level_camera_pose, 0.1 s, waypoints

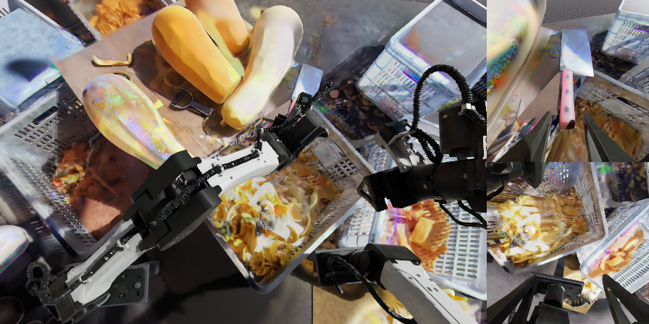R 309 450 105, -6 98 19, 95 0 30, 94. L 165 600 332, 24 60 76, 94 5 -34, 45. Camera 611, 3 95 32, 100 -4 0
R577612276494598519595500530094 L541650333524560576594505466045

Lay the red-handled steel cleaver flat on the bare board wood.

R577612276495598518595499531094 L544655341518554582593517468045
